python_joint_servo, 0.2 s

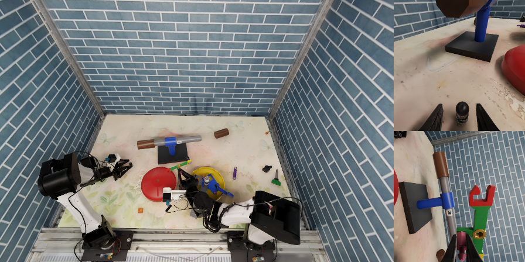R joints 70 85 22 63 39 -80, 228 0 190, 86 50 0, 9 -14 99, 10. L joints 27 115 39 19 74 57, 351 300 31, 56 -79 -24, -82 -58 -1, 39. Camera -108 -59 899, 63 -1 -78, 0 -100 2
right.servo_j([1.214, 1.480, 0.386, 1.094, 0.681, -1.399])
right.gripper.move(0.010)
left.servo_j([0.467, 1.999, 0.675, 0.327, 1.288, 0.989])
left.gripper.move(0.039)

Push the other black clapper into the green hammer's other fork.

right.gripper.move(0.000)
left.servo_j([0.461, 1.998, 0.664, 0.341, 1.278, 0.973])
left.gripper.move(0.040)
